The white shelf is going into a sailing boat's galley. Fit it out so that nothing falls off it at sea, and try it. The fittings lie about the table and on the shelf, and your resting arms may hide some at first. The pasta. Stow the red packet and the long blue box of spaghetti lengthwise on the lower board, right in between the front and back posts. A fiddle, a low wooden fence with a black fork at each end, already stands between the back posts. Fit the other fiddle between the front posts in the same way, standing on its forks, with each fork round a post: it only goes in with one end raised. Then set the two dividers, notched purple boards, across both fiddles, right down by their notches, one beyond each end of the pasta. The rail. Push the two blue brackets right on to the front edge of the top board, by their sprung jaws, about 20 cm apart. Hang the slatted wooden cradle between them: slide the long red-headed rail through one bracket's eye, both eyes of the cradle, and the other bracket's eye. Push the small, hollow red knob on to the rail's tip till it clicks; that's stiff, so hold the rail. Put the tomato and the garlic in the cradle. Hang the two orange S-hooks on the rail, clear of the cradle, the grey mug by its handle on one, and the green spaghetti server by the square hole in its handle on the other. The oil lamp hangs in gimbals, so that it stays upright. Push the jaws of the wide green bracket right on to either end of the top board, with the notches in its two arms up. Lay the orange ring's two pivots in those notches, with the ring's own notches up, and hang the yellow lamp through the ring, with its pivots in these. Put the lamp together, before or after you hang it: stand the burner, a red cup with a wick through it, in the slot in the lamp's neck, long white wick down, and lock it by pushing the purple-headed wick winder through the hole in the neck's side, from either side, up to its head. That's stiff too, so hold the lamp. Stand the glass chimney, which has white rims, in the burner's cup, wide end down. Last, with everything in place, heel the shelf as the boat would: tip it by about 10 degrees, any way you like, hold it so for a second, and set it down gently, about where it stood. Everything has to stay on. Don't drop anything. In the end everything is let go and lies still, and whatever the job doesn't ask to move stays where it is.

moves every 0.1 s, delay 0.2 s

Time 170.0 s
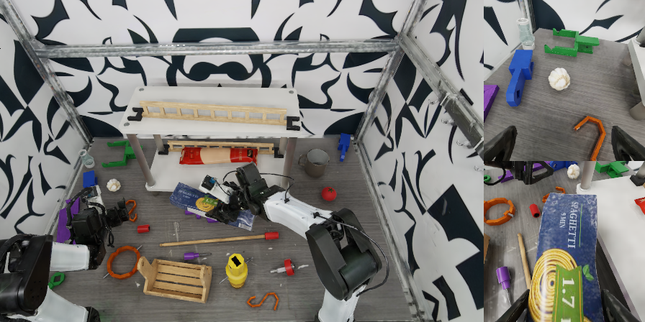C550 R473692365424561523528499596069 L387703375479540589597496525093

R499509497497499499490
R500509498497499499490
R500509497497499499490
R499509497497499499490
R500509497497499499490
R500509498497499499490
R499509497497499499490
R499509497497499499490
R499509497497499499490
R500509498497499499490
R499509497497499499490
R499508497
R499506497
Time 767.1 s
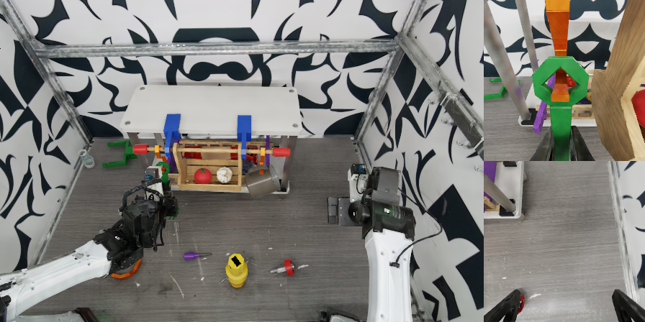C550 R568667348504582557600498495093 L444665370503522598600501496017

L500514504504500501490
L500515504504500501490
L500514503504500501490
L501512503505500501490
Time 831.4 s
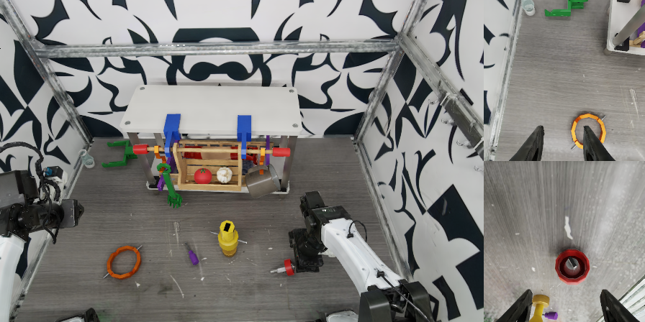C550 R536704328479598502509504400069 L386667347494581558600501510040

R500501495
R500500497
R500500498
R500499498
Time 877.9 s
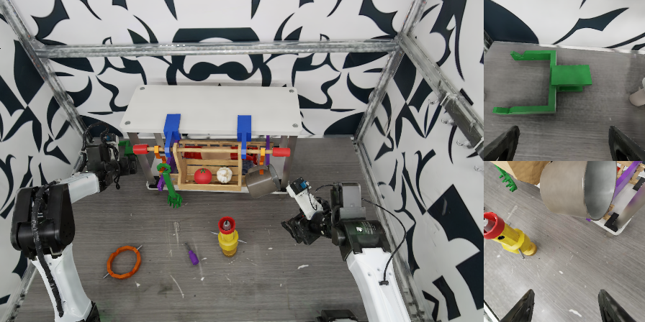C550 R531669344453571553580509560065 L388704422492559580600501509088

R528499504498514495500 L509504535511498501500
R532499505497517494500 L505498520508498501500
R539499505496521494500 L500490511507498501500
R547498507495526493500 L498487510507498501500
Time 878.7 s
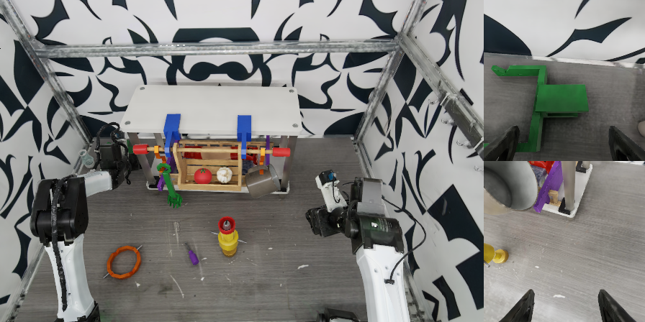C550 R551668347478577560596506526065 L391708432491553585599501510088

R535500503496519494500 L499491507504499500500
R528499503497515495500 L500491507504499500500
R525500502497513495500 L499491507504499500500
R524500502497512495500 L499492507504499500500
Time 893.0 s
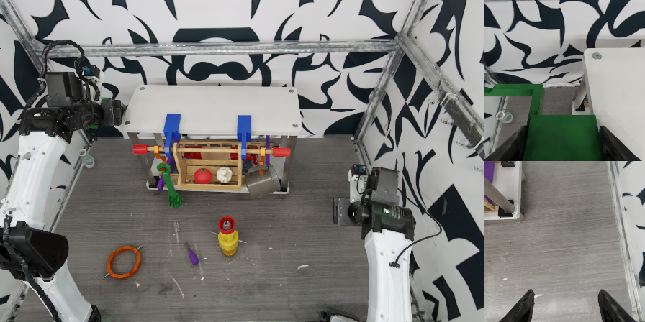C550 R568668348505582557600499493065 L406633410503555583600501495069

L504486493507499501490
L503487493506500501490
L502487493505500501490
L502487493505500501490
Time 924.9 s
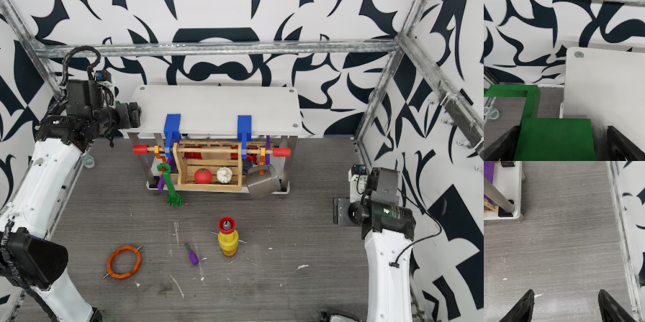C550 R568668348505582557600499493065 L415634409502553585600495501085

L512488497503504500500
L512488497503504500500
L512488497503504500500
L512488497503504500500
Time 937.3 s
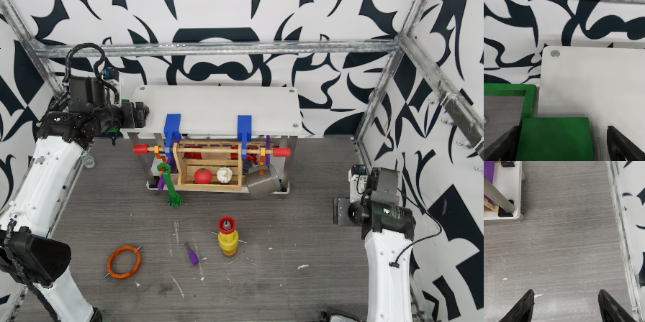C550 R568668348505582557600499493065 L421630408512553584599492491085

L492475475498500501500
L492483470496501501500
L487501465495503502492
L483507457497505503492
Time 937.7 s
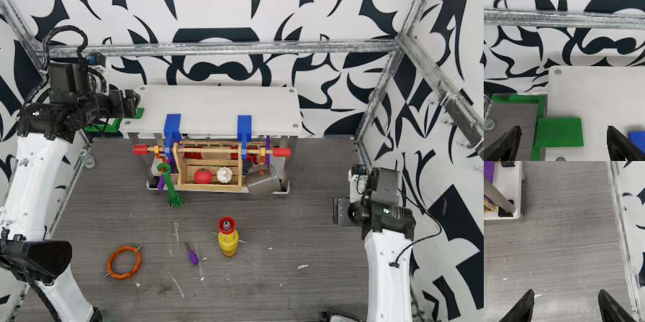C550 R568668348505582557600499493065 L419619404511550586599493491085

L481508451500506503500
L484504456504508502500
L487504463506509501500
L489509468505509501500
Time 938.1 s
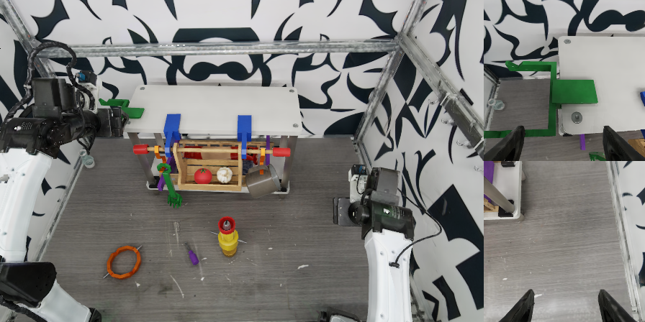C550 R568668348505582557600499493065 L412626389512556582599496488077

L490515470504509501493
L492516471503509501493
L492517471503509501500
L493518471503509500495
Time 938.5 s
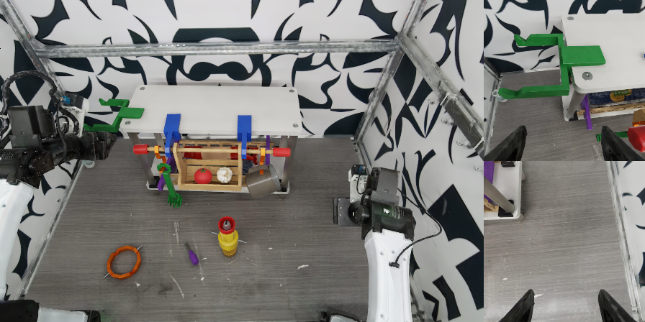C550 R568668348505582557600499493065 L406633378516556581598497483071

L493521471502509500495
L494523472502510500500
L496524473502510499500
L497526473501510499500
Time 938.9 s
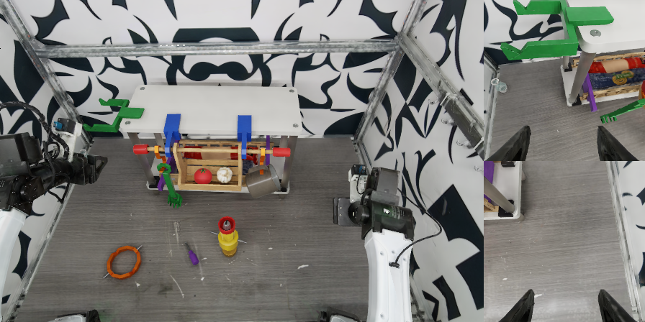C550 R568668348505582557600499493065 L402642368519556580598498478066

L498527473501510499500
L502516483501509499500
L503518483501509499493
L502522481500510499493
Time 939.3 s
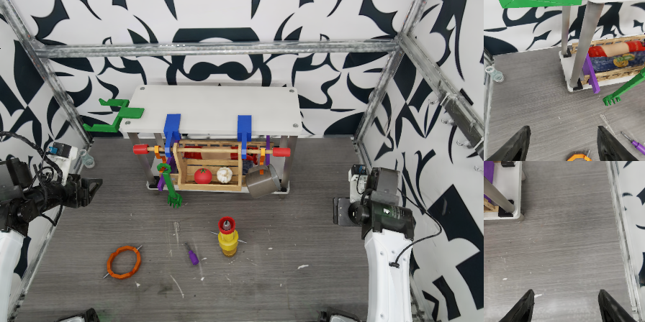C550 R568668348505582557600499493065 L398653360523558578596497473066

L499532474499509498500
L502521481499508498500
L505521480499509498500
L505524479499510498500
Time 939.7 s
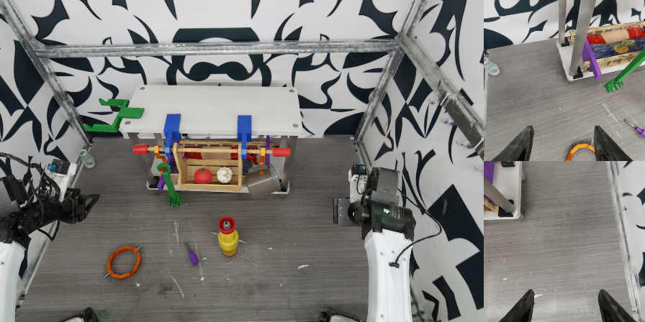C550 R568668348505582557600499493065 L396661354527558577595497469060

L502535473497510497500
L505526479497509497500
L507525478498510497492
L508527476499511497492
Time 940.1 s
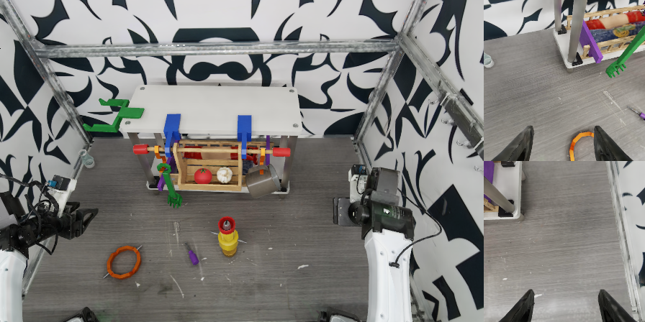C550 R568668348505582557600499493065 L393670348530560574594498465060

L506536471497510496500
L509526478497509495500
L511524478498510496500
L510526476498511496500
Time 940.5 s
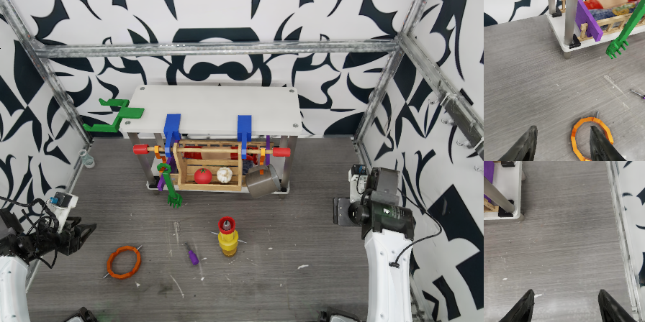C550 R568668348505582557600499493065 L392679342533562571591499459052

L509536470497511495500
L511527477497510494500
L513525476498511495500
L513525475499512496500
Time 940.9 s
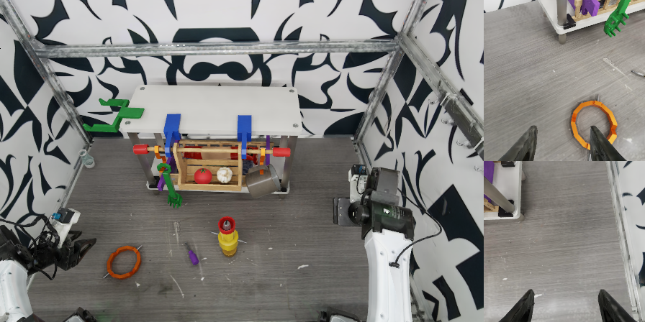C550 R568668348505582557600499493065 L390689336536565568589500454052

L512530470498512496500
L515521476498510494500
L516516478499510495500
L516513479500510496500
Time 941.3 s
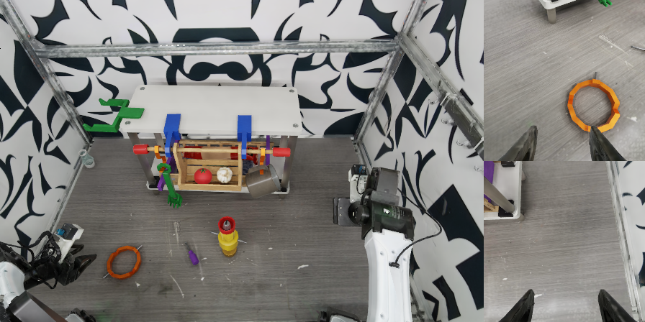C550 R568668348505582557600499493065 L389698329539567563584501446052

L515516477499509495500
L516513480497507493500
L516510482497506494500
L517507483497506494500
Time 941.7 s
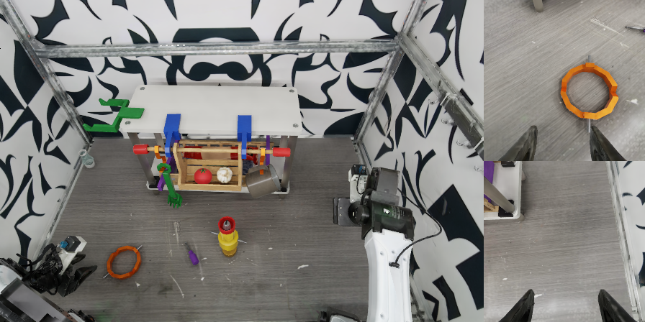C550 R568668348505582557600499493065 L389703325541568561579506439052

L517507483496504493500
L517506484496504491500
L517505485496503491500
L517504485496503490500
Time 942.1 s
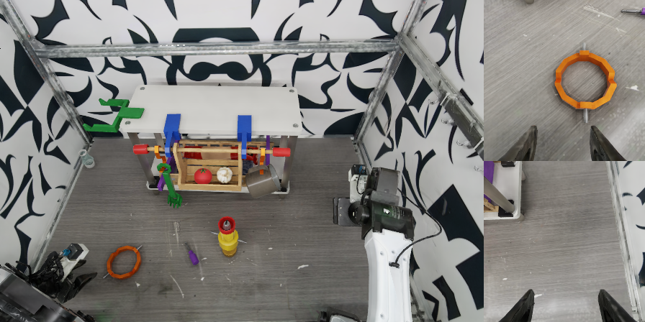C550 R568668348505582557600499493065 L389706322541569559576510435052

L518504486496503491500
L518502487496502490500
L519500489496501489500
L518497491496500488500
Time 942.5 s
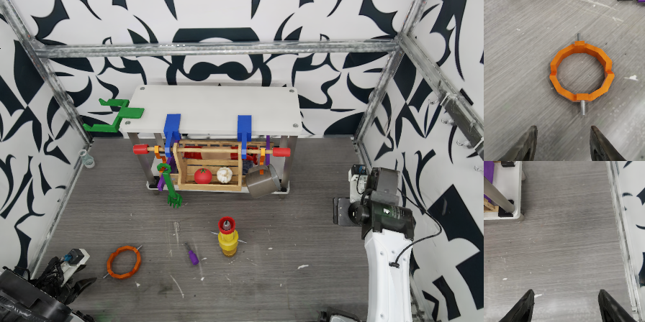C550 R568668348505582557600499493065 L389708320542570558573512433052

L519496493496499488500
L519496493495499487500
L519496493495498487500
L519496493495498487500
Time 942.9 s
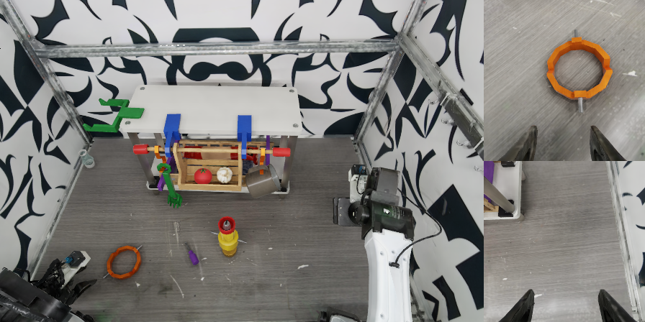C550 R568668348505582557600499493065 L389709320542571557572512432052

L519496493496498487500
L519496493496498487500
L519496493496498487500
L518495494496498488500
L518495494496498488500
L517495494496498488500
L516495494496498489500
L516495495496499489500
L515495495496498489500
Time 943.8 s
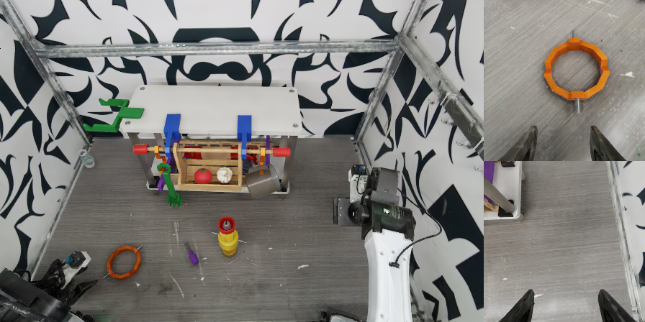C550 R568668348505582557600499493065 L390709319543570557572511432052

L515495495496498489500
L515495495496498489500
L515495495497499489500
L515495495497499489500
L513496496497499490500
L512495496498499492500
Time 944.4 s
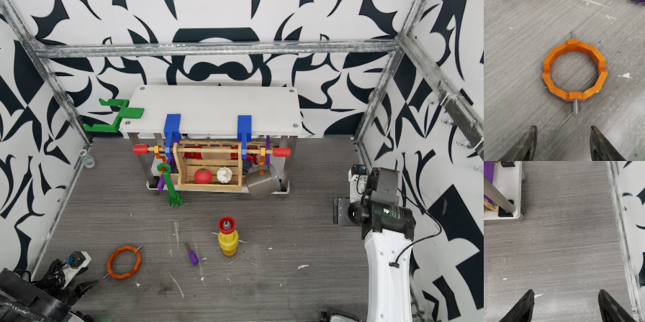C550 R568668348505582557600499493065 L391709319544570556573508432052

L511495497498499492500
L511495497498499492500
L511495497498499493500
L511495497498499493500
L511495497498499493500
L511495497498499493500
L511495497498499493500
L509496497498499493500
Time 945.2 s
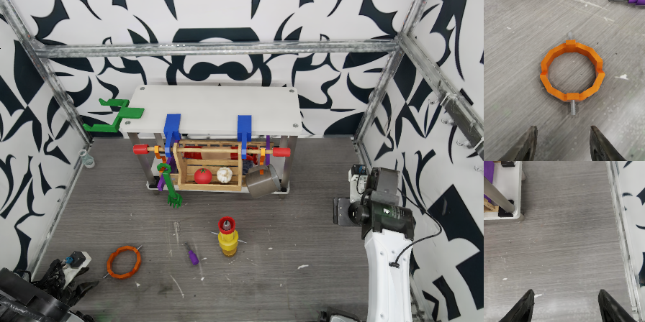C550 R568668348505582557600499493065 L391709319545570556573507432052

L507496498499499495500
L505497500500499496500
L503498500
L502498501
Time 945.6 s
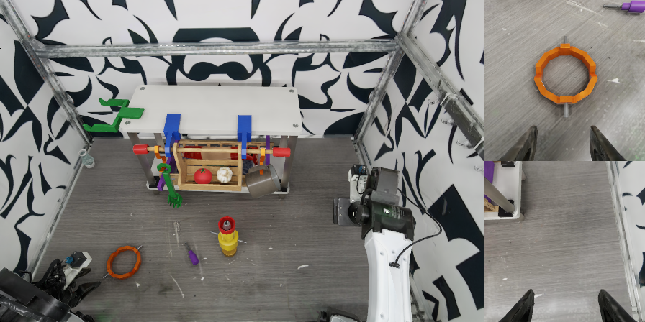C550 R568668348505582557600499493065 L393708318548569554573503432052

L502498501
L502498501
L502498501
L502498501
L502498501
L501498501
L501499501
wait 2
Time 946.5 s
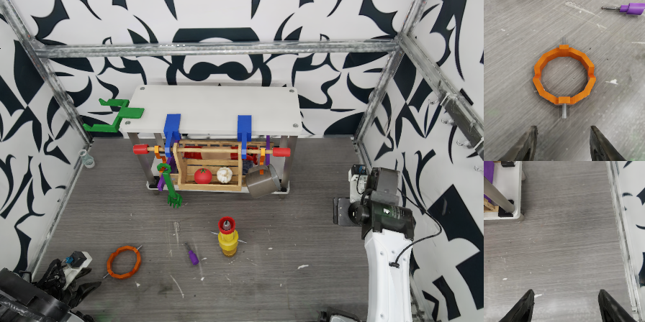C550 R568668348505582557600499493065 L393708318548569554573502432052

L496498505502497500500
L492497509504496502500
L499503516505496502500
L505508521505497502500
L510512522505498501500
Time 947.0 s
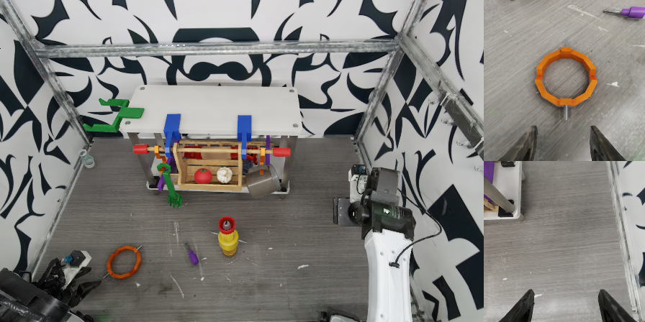C550 R568668348505582557600499493065 L393708319547567557575503434052

L506511522504497501500
L498507519504496502500
L496505518504497502500
L496504517504497502500
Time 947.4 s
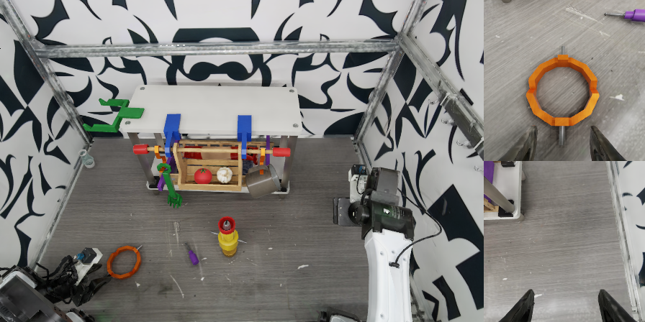C550 R568668348505582557600499493065 L399712323549566557574502433052

L500505516504499502500
L499505510503499502500
L497503506502499502500
L496502503501500502500
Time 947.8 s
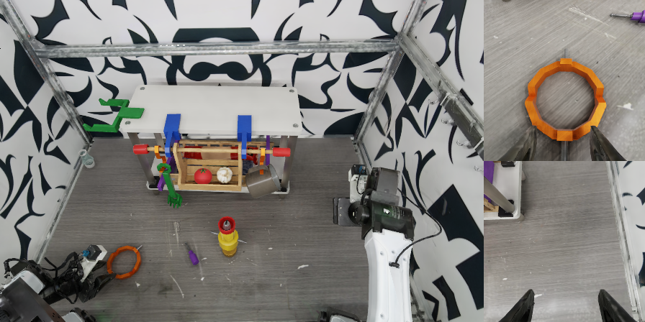C550 R568668348505582557600499493065 L400714325549566557575502434052

L498503500499501502500
L499504498
L499504498
L498503499499501502500
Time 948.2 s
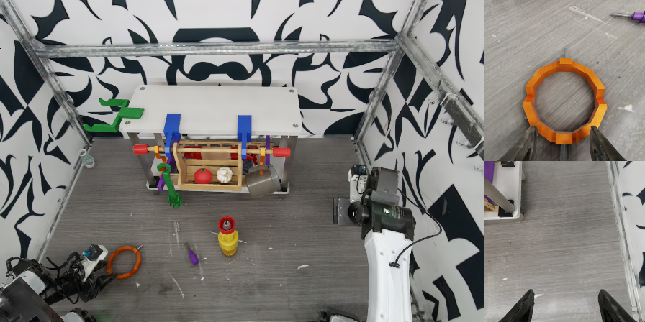C550 R568668348505582557600499493065 L400715325549566557576500435052

L498503500499502503500
L497503500500502503500
L496502501500502504500
L496502501500501504500
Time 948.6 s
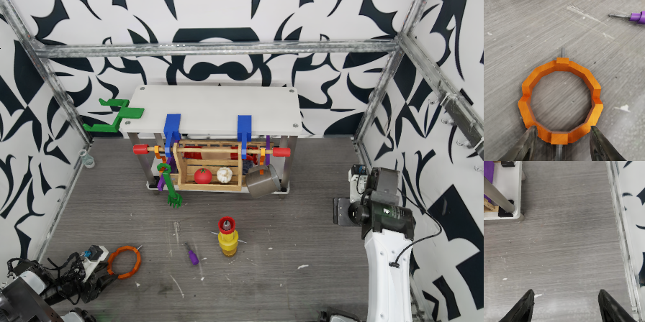C550 R568668348505582557600499493065 L401715324550566556576499435052

L496502502501502504500
L495502502501501504500
L495502502501501504500
L495502502501501504500
L495502502501502504500
L495502502501502504500
L496502502501502504500
L495501502501502505500
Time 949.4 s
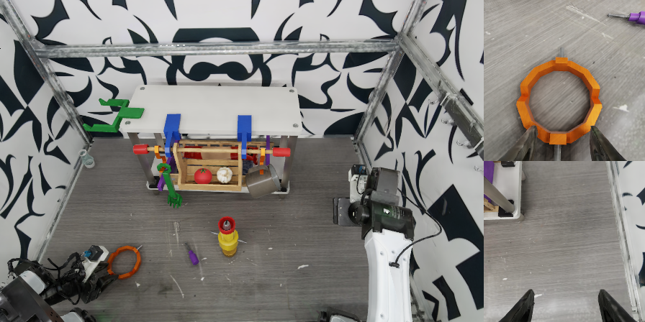C550 R568668348505582557600499493065 L401715324551566556575498434052

L495501502501501505500
L495501502501501505500
L495501502501501505500
L495502502501501504500
L495502502500501504500
